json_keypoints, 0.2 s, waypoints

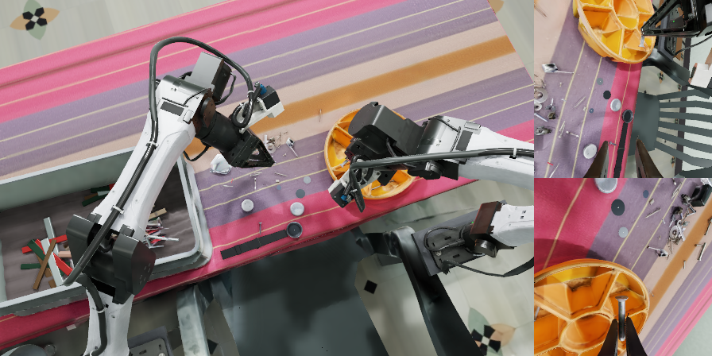R 233 -185 116, 33 22 -92, 79 47 40, 6. L 281 -16 151, -43 -59 -69, -77 -17 62, 23. Camera 56 60 908, 24 -9 -97, -34 -94 0
{"right": {"points": [193.3, -212.2, 226.4, 222.6, -191.2, 111.2, 242.7, -179.1, 121.4]}, "left": {"points": [332.3, 54.7, 233.0, 264.2, -19.1, 163.9, 296.8, -12.0, 137.4]}}

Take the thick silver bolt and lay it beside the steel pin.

{"right": {"points": [192.2, -225.1, 245.8, 202.4, -218.8, 126.0, 221.3, -213.2, 129.5]}, "left": {"points": [325.9, 65.4, 247.2, 257.3, -8.7, 179.1, 289.9, -3.0, 153.1]}}
